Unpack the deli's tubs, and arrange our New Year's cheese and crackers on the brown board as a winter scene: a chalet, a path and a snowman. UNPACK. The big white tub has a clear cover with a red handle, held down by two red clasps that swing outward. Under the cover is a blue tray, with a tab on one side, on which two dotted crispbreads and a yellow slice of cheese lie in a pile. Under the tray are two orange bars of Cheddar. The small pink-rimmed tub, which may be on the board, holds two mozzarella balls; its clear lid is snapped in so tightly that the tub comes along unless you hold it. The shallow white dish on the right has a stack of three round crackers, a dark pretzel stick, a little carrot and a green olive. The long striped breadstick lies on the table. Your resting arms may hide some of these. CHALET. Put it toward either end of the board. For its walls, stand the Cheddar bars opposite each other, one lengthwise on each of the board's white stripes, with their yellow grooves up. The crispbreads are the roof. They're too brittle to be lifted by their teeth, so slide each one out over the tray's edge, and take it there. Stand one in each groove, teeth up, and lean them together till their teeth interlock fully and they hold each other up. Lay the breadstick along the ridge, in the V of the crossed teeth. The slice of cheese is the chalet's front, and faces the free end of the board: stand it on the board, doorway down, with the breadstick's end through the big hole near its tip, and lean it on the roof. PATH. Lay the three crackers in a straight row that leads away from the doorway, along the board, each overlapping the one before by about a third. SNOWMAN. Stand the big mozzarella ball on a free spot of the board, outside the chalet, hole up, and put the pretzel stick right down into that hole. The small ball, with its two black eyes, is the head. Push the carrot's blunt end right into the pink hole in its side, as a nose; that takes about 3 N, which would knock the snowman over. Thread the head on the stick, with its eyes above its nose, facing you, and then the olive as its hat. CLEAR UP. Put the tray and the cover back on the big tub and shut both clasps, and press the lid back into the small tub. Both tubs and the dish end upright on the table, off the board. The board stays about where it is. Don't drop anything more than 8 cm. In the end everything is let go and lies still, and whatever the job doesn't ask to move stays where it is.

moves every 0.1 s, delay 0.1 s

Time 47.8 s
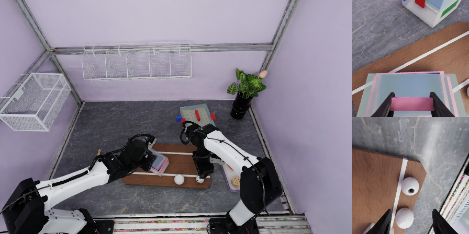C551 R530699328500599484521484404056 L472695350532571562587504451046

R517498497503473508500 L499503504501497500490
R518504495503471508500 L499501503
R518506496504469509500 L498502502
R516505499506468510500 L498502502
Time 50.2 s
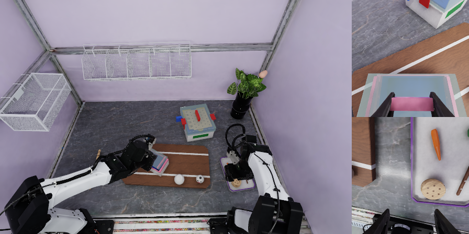C551 R566705324486599500597514519060 L472696351530571564588505453046

R513503506514468498500
R511502507513471498500
R509502507512474498500
R504501507510481499500
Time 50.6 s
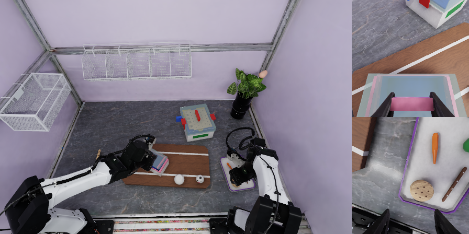C551 R571706324487599504590510543060 L472696351530571564588505453046

R504501506509483499500
R504501506509484499500
R506502506509484499500
R506502506509483499500
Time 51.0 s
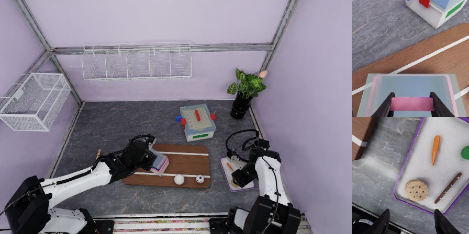C551 R573707324487599507583507556060 L472696351530571564588505453046

R503501506508486499500
R500500506507490500500
R498500506506493500500
R498500506506496501500
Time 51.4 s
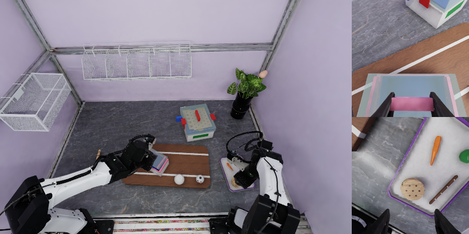C551 R575707324488599508577504564060 L472696351530571564588505453046

R498500505506497501500
R498500505505497501500
R498500505504497501500
R498500504503498500500
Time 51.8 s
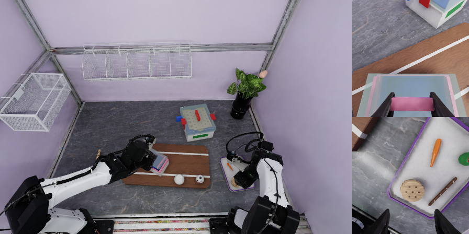C551 R575707325487599511575503566060 L472696351530571564588505453046

R499500502
hold
hold
hold
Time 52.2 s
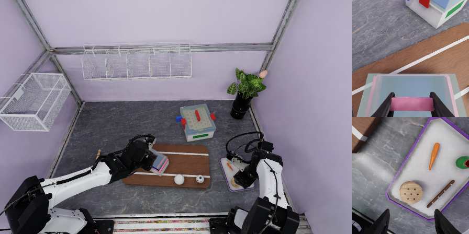C551 R575707326487598513575501567060 L472696351530571564588505453046

hold
R499508500500500501493 L501504499
R498515501500500501493 L501507499
R498517501500500501495 L501507499500500499490
R499516502 L500507498
R501514504 L500504498
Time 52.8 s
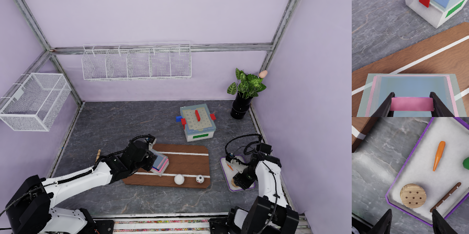C551 R574711325486598513575502567054 L472697351530571564588505453046

R501513504 L500503499
R501510503 L500502499
R501509503 L500503499
R500510502 L500502498
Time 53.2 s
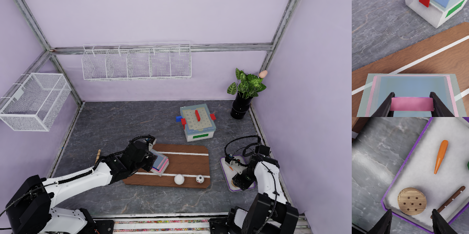C551 R574714326486598514575501567054 L472697351530570564588505453046

R500511501
R500512500
R500508501
R500505501
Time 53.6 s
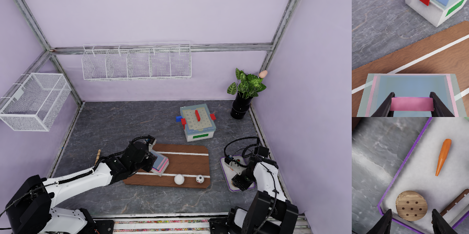C551 R574717326486598514575501567054 L472698351530570564588504453046

R500503501
R500503500
R499503499
R499502499
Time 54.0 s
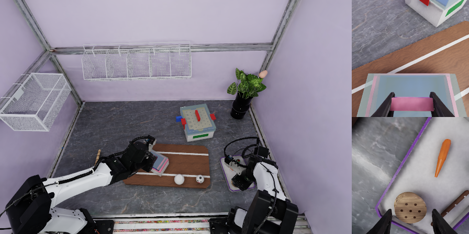C551 R574717326487598514575500567054 L472698351530570564588504453046

R499502499
hold
hold
hold
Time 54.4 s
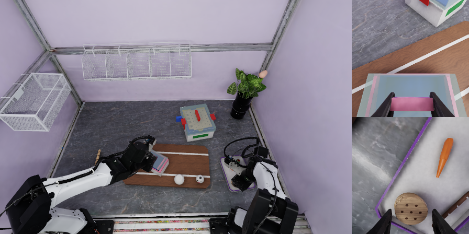C551 R574718326486598514575501567054 L472698351530570564588504453046

hold
L500500502
L501500504501499499490
L501502503
L500505502
L499508502
L499508502
L499507502
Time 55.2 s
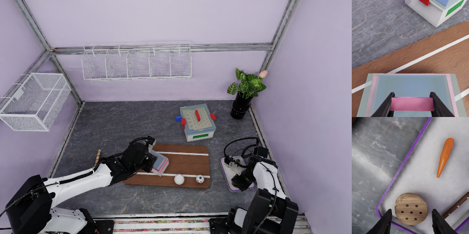C551 R574718326486598513575501567054 L472699351531570565589504454046

L498507502499500501490
L499506502
L500504502
L500504501
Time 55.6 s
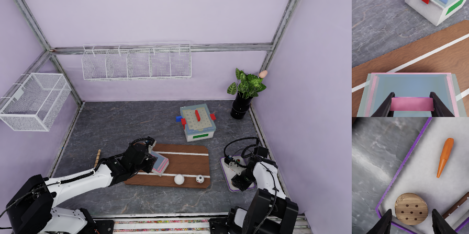C551 R574718326486598513575502566054 L472700350531570564588503453046

L500503501
L500503501
L500502501
hold
hold
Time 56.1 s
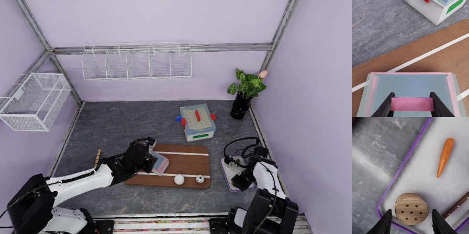C551 R574718326486598513575502566054 L472701350531570564588504453046

hold
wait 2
L501499502
L502500503502500500490
L502501504503500499490
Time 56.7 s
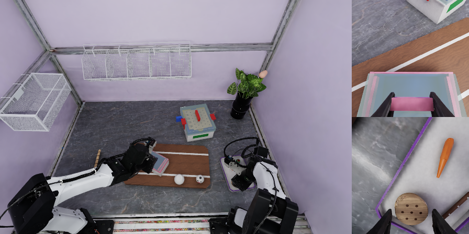C551 R574718326486598513575502566054 L472701350531571564588504453046

L503501504505500498490
L501504502506500497490
L500506500508500496490
L499506500507500497490
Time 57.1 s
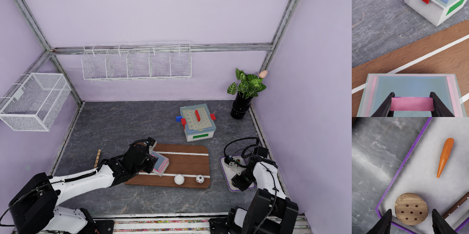C551 R574718326486598513575502566054 L473702351532568566588503453046

L498507498506500498490
L497508498504499499490
L497510497
L497510497
